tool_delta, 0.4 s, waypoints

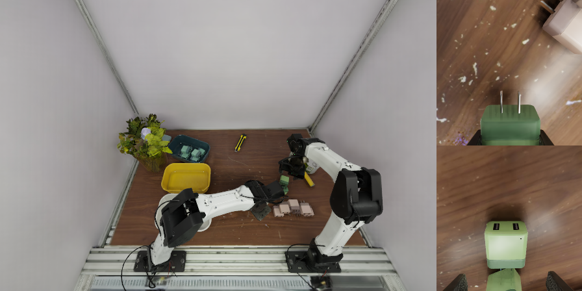R 343 732 399, 0 100 0, 93 0 -37, 65. L 162 736 237, 20 97 15, 59 0 -80, 40. Camera 799, -1 77 64, 100 2 0

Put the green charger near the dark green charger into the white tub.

R500500500500500500501 L371412416518499446480
